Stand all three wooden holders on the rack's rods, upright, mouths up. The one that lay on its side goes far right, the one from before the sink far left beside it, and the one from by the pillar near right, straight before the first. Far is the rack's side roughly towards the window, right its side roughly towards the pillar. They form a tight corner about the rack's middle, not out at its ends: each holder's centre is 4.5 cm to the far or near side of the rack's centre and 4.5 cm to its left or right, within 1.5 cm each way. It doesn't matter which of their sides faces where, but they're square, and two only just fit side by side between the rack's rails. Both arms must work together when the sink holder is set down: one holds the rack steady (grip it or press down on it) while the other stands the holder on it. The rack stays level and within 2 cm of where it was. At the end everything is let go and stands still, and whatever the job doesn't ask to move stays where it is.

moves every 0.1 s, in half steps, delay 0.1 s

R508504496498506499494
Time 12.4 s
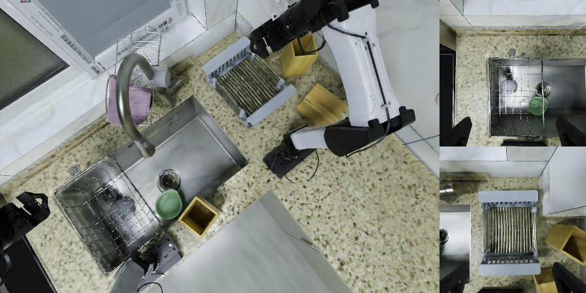C578 R531629352472589535579501561095 L392629242471589535579501561094

R515508494497512498494
R530516488494526498485
R545520482492536497488
R557520476491546495481
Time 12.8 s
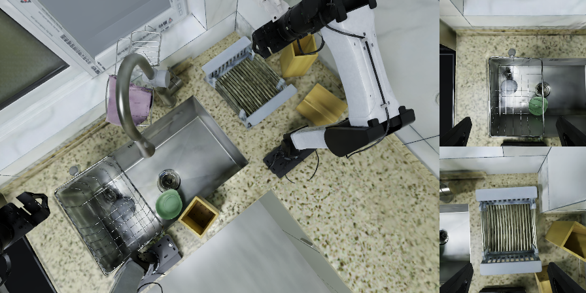C578 R534632352476591534584501555078 L392629242471589535579501561094

R561520474491550495487
R564524471488552496484
R566528471485554496490
R566528468484556498489
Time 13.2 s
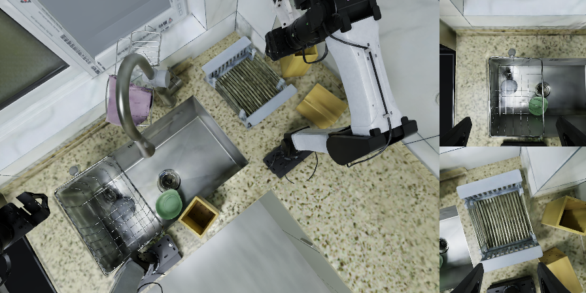C578 R542635349485592535593501536059 L392629242471589535579501561094

R564528467484556498494
R564530464484554498500
R564528464484554498500
R563528463486554499500
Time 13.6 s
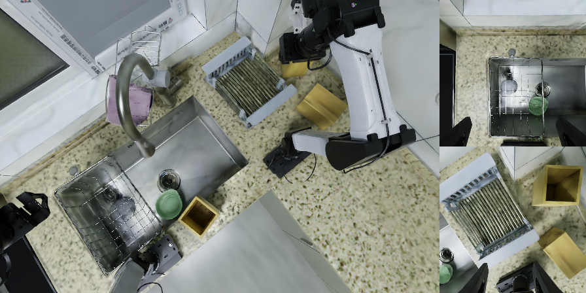C578 R551639345495595530599503510051 L392629242471589535579501561094

R560528463486552499500
R559528460484552500500
R558528459484552500500
R556528458483552502500
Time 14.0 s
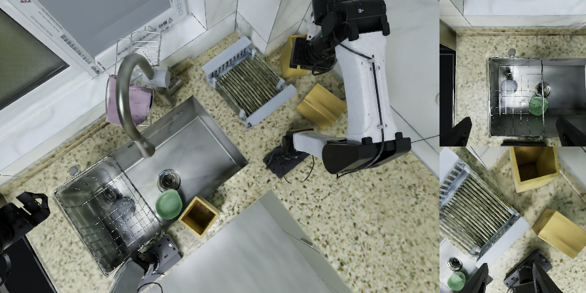C578 R562644341502597523598503479051 L392629242471589535579501561094

R555528457485552503500
R552528457485550503500
R550526456485550503500
R546526455485548506500
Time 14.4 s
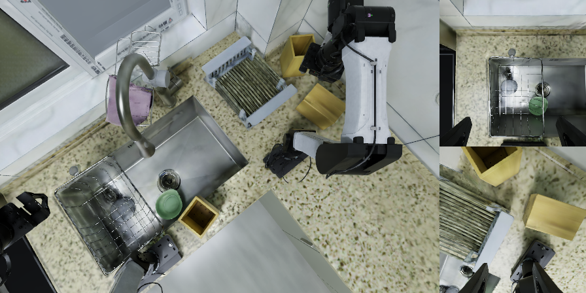C578 R570648337506598517590502456051 L392629242471589535579501561094

R545526456484548508500
R542526454485548509500
R538524456486546512500
R532522456486544512500
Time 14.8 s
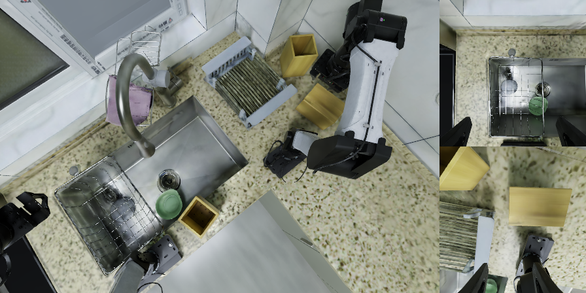C578 R580653331507599508573501431051 L392629242471589535579501561094

R524518460487538513500
R517518465489532511500
R505514474490520510500
R503512477490516510500
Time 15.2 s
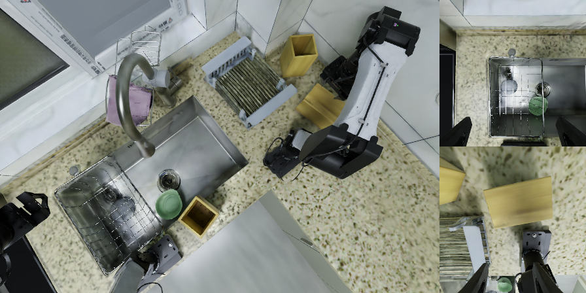C578 R586655327505600504559500420051 L392629242471589535579501561094

R501510480491514511500
R503512477491516511500
R503512477493516509500
R498510480493512509500
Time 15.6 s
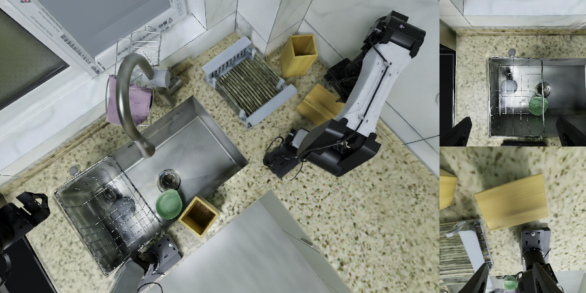C578 R588656325503600502553500415051 L392629242471589535579501561094

R499510482493512509500
R499510482493512509500
R498508483494510508500
R493506487495506506500
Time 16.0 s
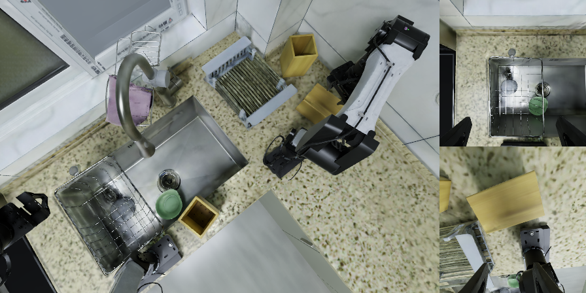C578 R590657324501600500547500412051 L392629242471589535579501561094

R490504490495502506500
R490504490495502506500
R490504490495502506500
R489504491495502506500
R491504493496502505500
R493502492
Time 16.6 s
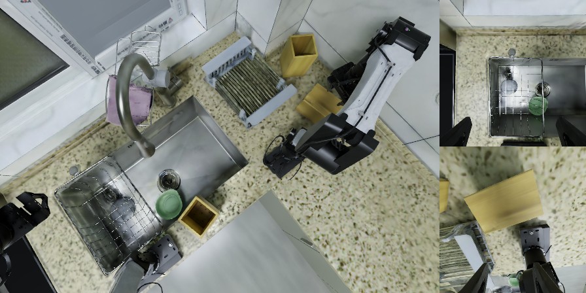C578 R590657323500600500546500411051 L392629242471589535579501561094

R495500493
R497500498
hold
hold
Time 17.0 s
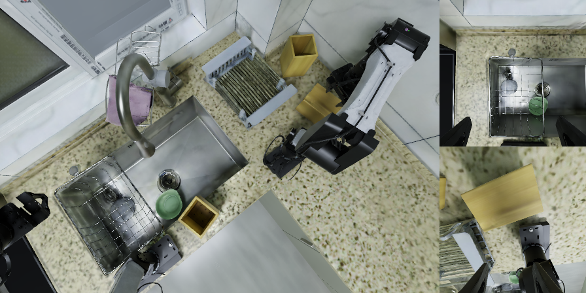C578 R589658323499600499546499411051 L392629242471589535579501561094

hold
R504504498498504503500
R508508493498510506500
R514514488496520512492
R520520485495528516492
R524524483494534521491
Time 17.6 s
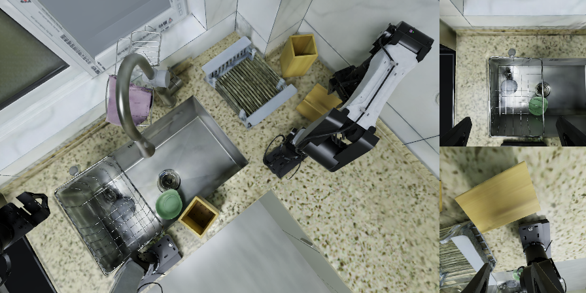C578 R591659321494600497536499407043 L392629242471589535579501561094

R524526483494536523495
R524524483497538523495
R522524485499538524500
R522524485501538524500
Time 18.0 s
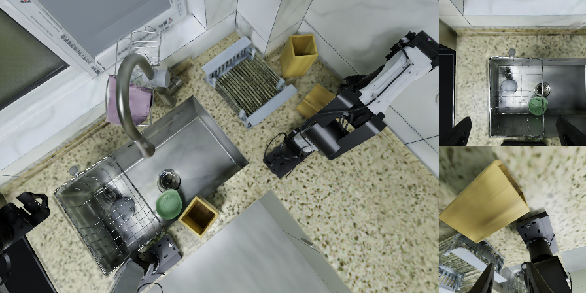C578 R596664317480598496514499401037 L392629242471589535579501561094

R522524485502538527500
R522524485505538527500
R524522486506538525500
R521522486506538525500
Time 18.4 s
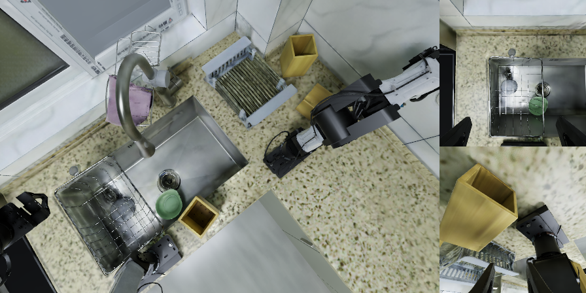C578 R600668312466594502491499400037 L392629242471589535579501561094

R521524486509538525500
R521526489510538526500
R521526489511538524500
R520528491511538524500
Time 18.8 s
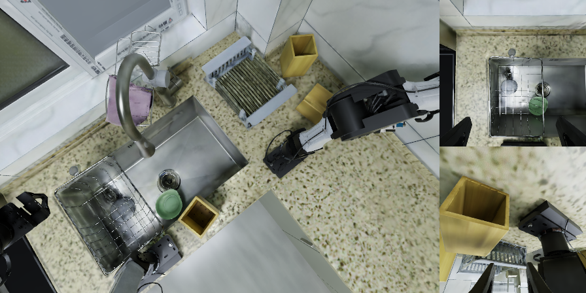C578 R604673309455588513469499405037 L392629242471589535579501561094

R517528491513538523500
R515530494513538523500
R512528497512534520500
R510524500512528517500
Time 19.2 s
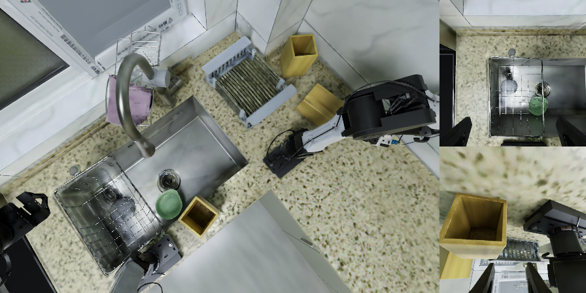C578 R607678306449582527450498413037 L392629242471589535579501561094

R505514504510518510500
R503510505509514507500
R502510504508514509500
R504512501508518512500
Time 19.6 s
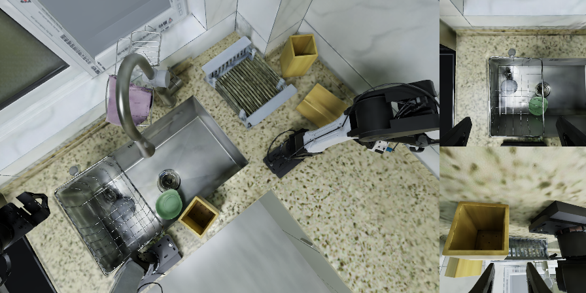C578 R608680305449579535443499418037 L392629242471589535579501561094

R503512500508516512500
R502512501508514509500
R500510503508514509500
R500506503507510508500
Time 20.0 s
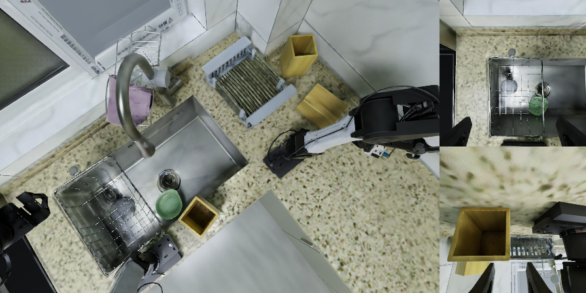C578 R608682305449575541437499423037 L392629242471589535579501561094

R499502504505506507500
R499500504503504505500
R498498506
R496498505
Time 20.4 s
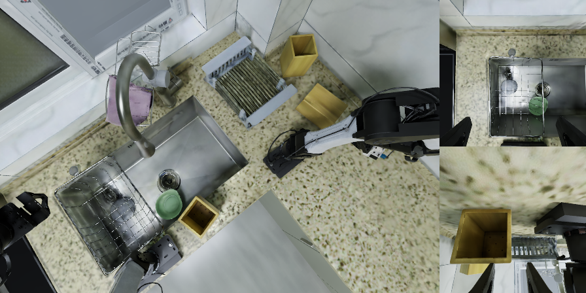C578 R609683305449575543435499424037 L392629242471589535579501561094

R498498503
R498498503
R496498502
R497496500
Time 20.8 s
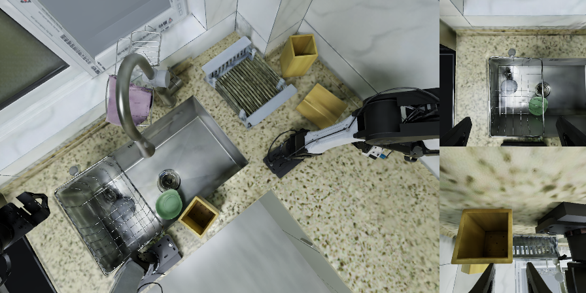C578 R609683305449574544434499425037 L392629242471589535579501561094

R497496500
R497496500
R497496500
R497496500
hold
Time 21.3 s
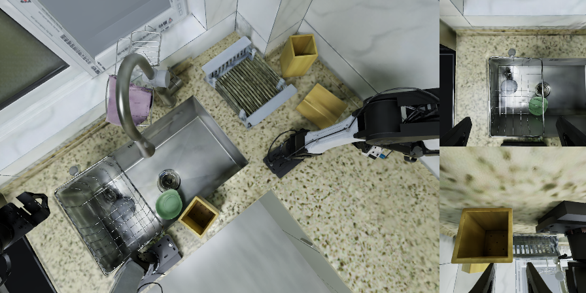C578 R608683305448573544434499425037 L392629242471589535579501561094

hold
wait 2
R495510506
R489522514
R480536522
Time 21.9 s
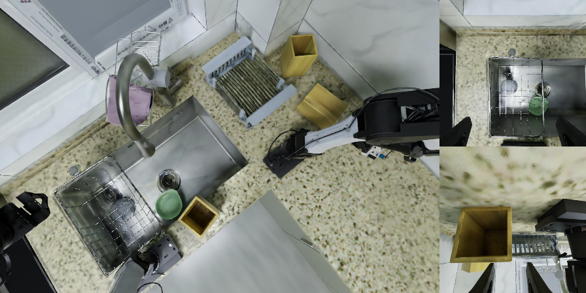C578 R608683305447572545434498425037 L392629242471589535579501561094

R479544527
R489538524499498492500
R497534520500500487494
R502530520500500487494
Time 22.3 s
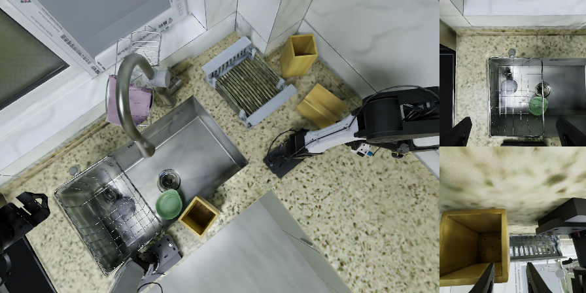C578 R602689309444570544434495425034 L392629242471589535579501561094

R499528517500500487500
R502524517501500488500
R502520514501500488500
R503518512500500490500
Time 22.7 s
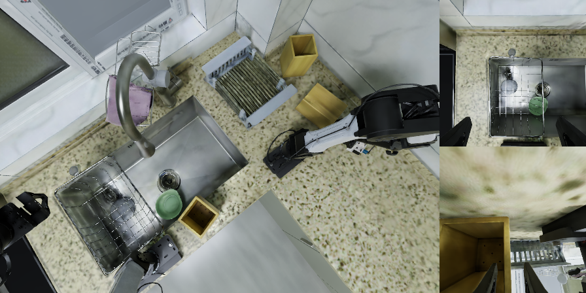C578 R601692311445571544434496425031 L392629242471589535579501561094

R500516513500500490500
R500516513500500490500
R501514511502500491500
R504508508502500491500
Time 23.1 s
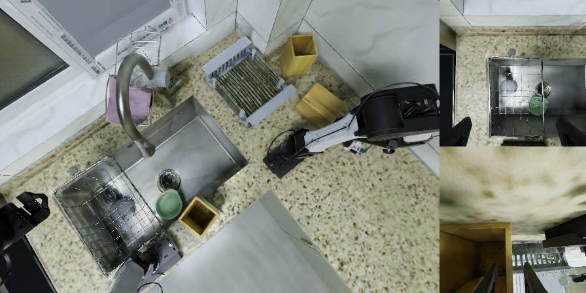C578 R600694312445571544434496425031 L392629242471589535579501561094

R505506507502500491500
R506504505502498491500
R505504504499498492500
R505504504499498492500
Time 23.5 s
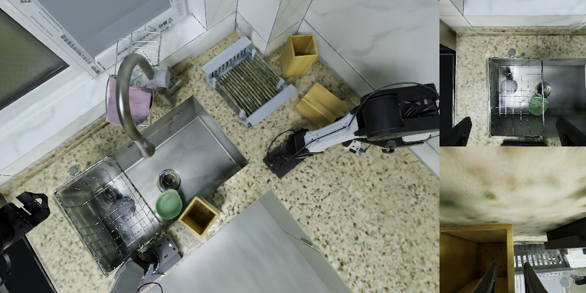C578 R600694312446571544434497425031 L392629242471589535579501561094

R505504504501498493500
hold
hold
hold
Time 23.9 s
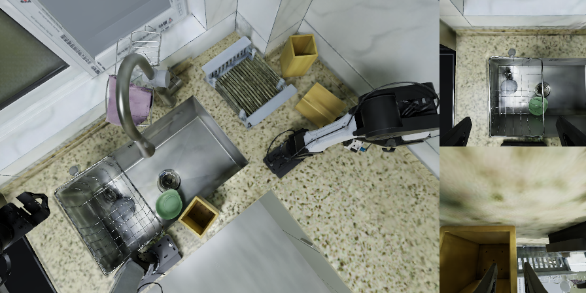C578 R601695313448573544434499425031 L392629242471589535579501561094

hold
hold
hold
R500498500500500500469
R500498500500500500469
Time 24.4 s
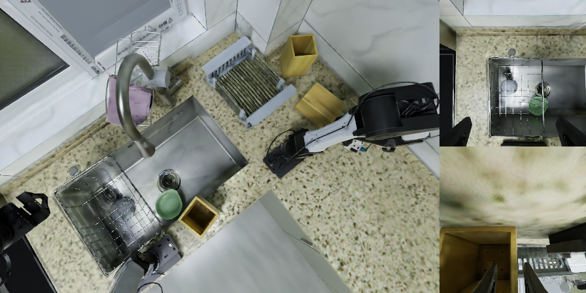C578 R601695313448573544434499424013 L392629242471589535579501561094

R500498500500500500487
R498500499500500500493
R498500499500500500493
R498500499500500500493
R498478499
R498458499
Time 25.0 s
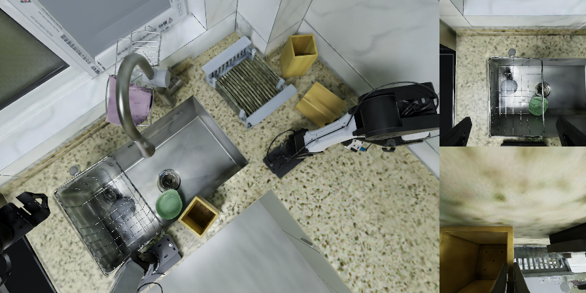C578 R601695313448573544434499425007 L392629242471589535579501561094

R502432504495490493493
R503410510493482489493
R502408514490472484493
R496416515488468483493
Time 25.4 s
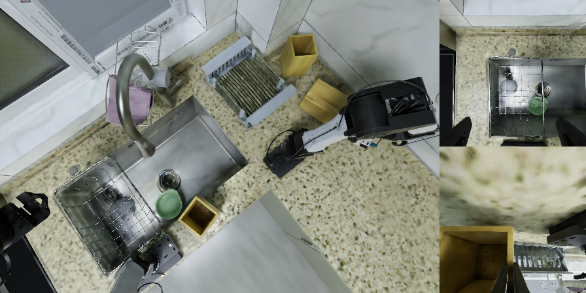C578 R604687314453579539440504420007 L392629242471589535579501561094

R493430512486466482493
R494436511488466480493
R500440510491466475493
R504440511491466473493
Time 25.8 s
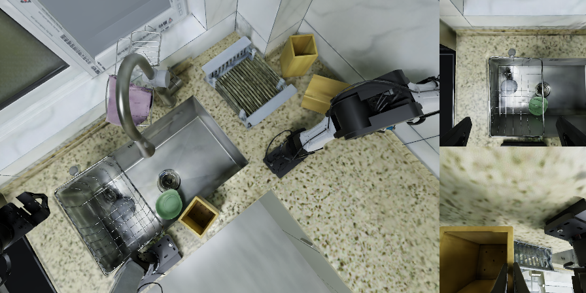C578 R605676318460588525460508409007 L392629242471589535579501561094

R506442512494464469493
R504444514496462469493
R500446516499460469493
R499446517500460467493
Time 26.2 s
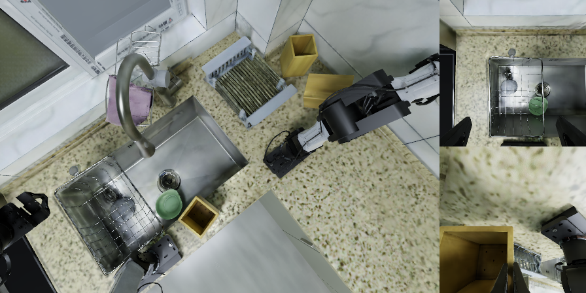C578 R605668322471594517479511403007 L392629242471589535579501561094

R498448522502458466493
R497448523504458465493
R495448526507458465493
R492448529509458463493
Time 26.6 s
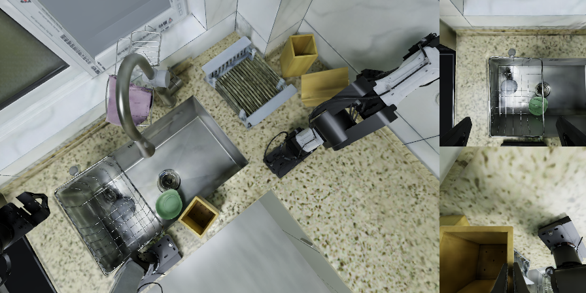C578 R602661326483598513503513401007 L392629242471589535579501561094

R490448533511456463493
R489450537513456464493
R487450538514458466493
R485452542514458466493
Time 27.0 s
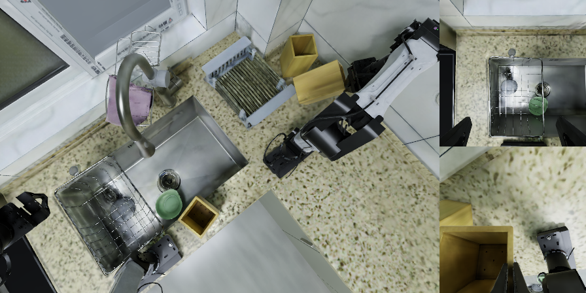C578 R598655330493599514526515405007 L392629242471589535579501561094

R482452545517458465493
R481452546520456465493
R483454548523456467493
R482452552526458467493
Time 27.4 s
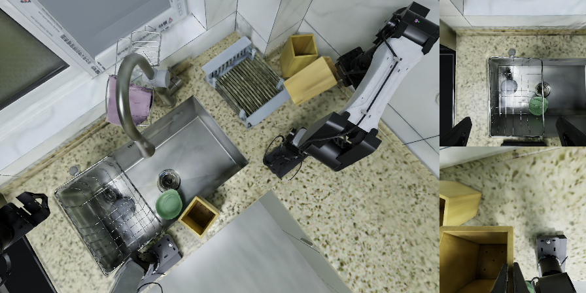C578 R589650334501598518553515416007 L392629242471589535579501561094

R481454556529456467493
R478452559530456468493
R476454560534456470493
R473456563534456470493
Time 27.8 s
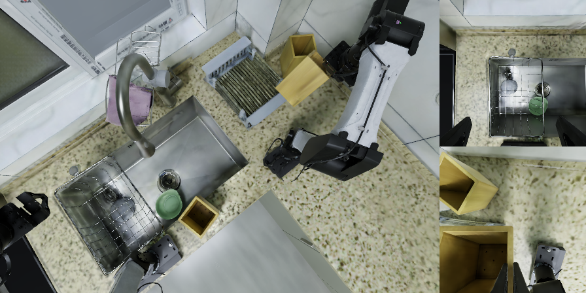C578 R581647338505596526574514434007 L392629242471589535579501561094

R470460563535456472493
R465464564535456475493
R463470565534458476493
R461470569535456479493
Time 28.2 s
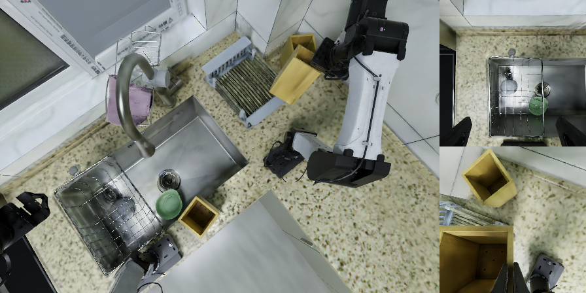C578 R573644342505593537589512457007 L392629242471589535579501561094

R460470573538456481493
R458470576538456484493
R455470579541454487493
R450470583541452489493
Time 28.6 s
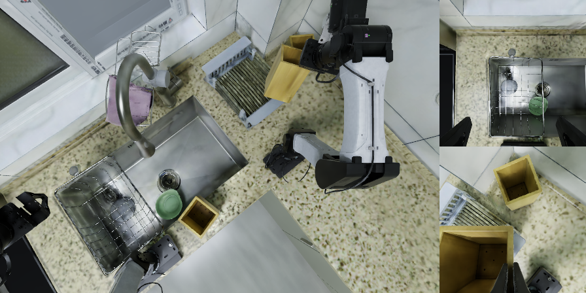C578 R564645347500590544598509481007 L392629242471589535579501561094

R447472586542452492493
R441470588542450495493
R435472592542448498493
R433474595541446499493
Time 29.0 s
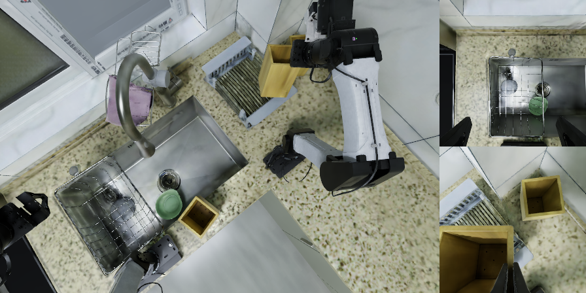C578 R558646352493586550600506503007 L392629242471589535579501561094

R429478597542444502493
R425480598540442504493
R427476595541444507493
R431472591539450508493
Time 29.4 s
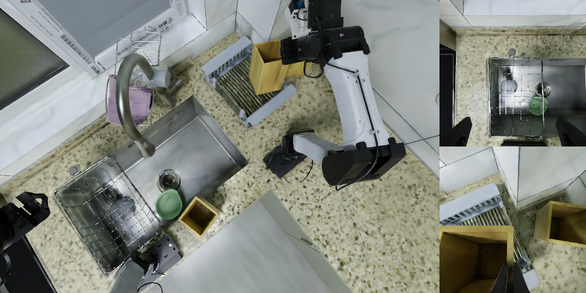C578 R548650360478583552595505532007 L392629242471589535579501561094

R438468581538456510493
R446466572537462509493
R452466564534468509493
R457468558531472509493
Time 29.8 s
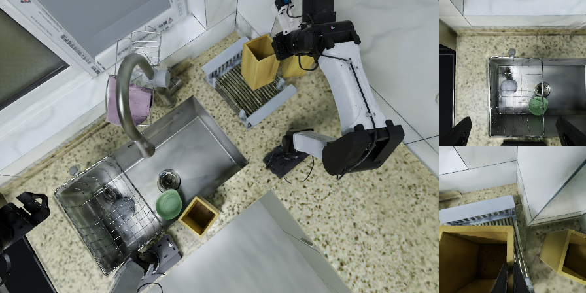C578 R542651366467579552587504548007 L392629242471589535579501561094

R462468554528476510493
R465468551527480508493
R471468546525484507493
R473466547525486507493
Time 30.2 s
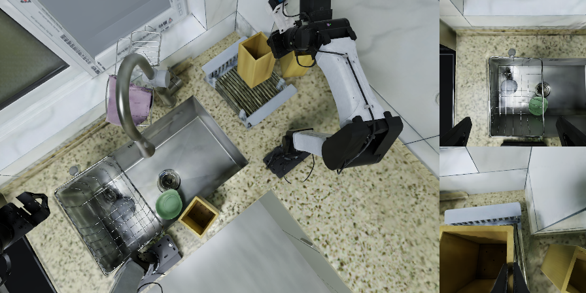C578 R539652368462577551583504556007 L392629242471589535579501561094

R473466547525484510493
R472468549525484510493
R474466546524488509493
R479464542524492509493
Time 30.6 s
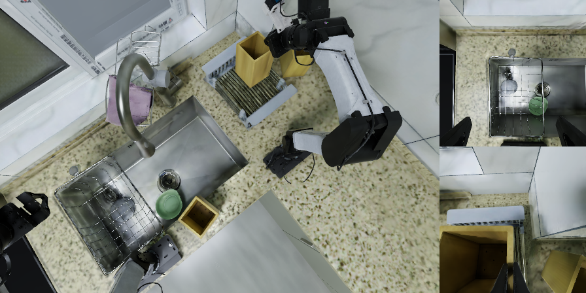C578 R537653370459577550580504560007 L392629242471589535579501561094

R482462539522494507493
R483462538522494507493
R483462538522496507493
R483464538521496509493
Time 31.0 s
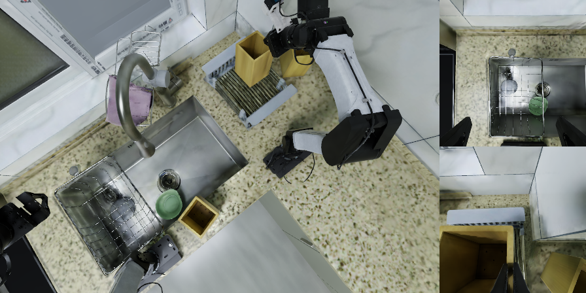C578 R537652370459576550579503561007 L392629242471589535579501561094

R484464536519496508493
R491468531518498506493
R493470525515498504493
R496472518513500503493
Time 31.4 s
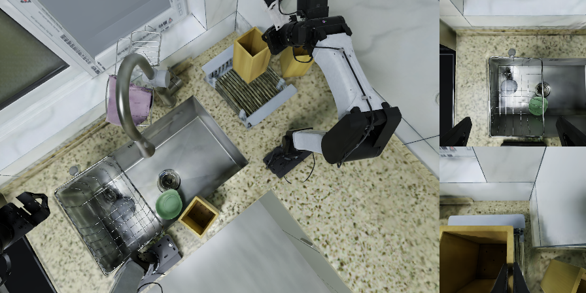C578 R535650373456572553578502562007 L392629242471589535579501561094

R499480512509500502493
R501490506
hold
hold
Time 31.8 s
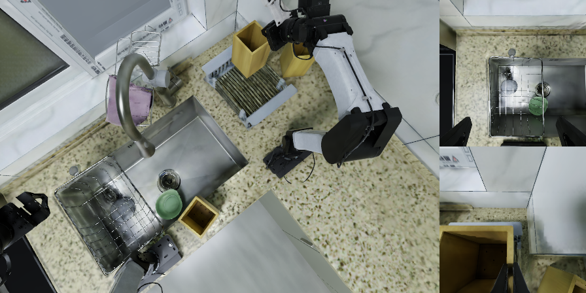C578 R535648375455570556578501562007 L392629242471589535579501561094

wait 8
R506522499
R510542500502498501493
R508566499
R508580499
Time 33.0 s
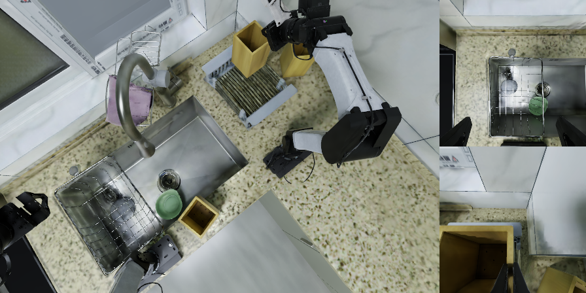C578 R535650375455570556578501563007 L392629242471589535579501561094

R503556500
R501540506506498502493
R500534510508498503493
R501540506505498504493
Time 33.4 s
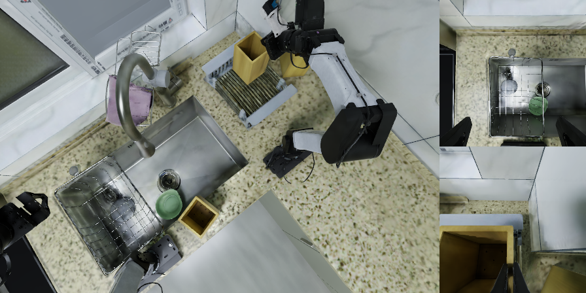C578 R536659375454570555578501563007 L392629242471589535579501561094

R500542503
R503536505
R505534507
R508534509
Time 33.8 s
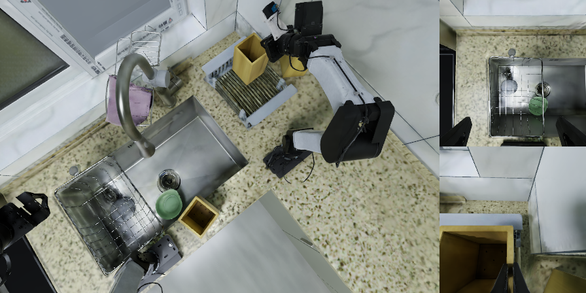C578 R537662376454568556577500563007 L392629242471589535579501561094

R506532502
R503534500
R502536497
R502536497
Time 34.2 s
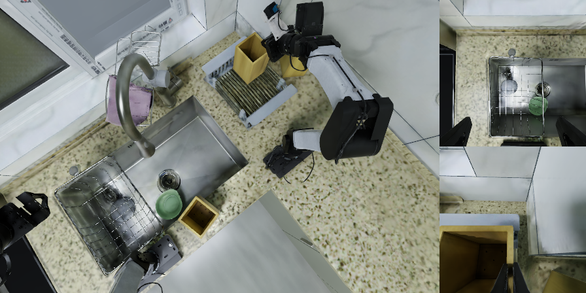C578 R538664376453568557577500564007 L392629242471589535579501561094

R502534497
R502528497
R502526497
R502524497
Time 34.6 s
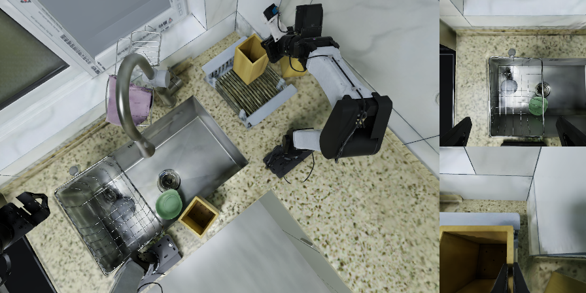C578 R538665376453568556577500564007 L392629242471589535579501561094

R502524497
R502522497
R501512498
R500504500
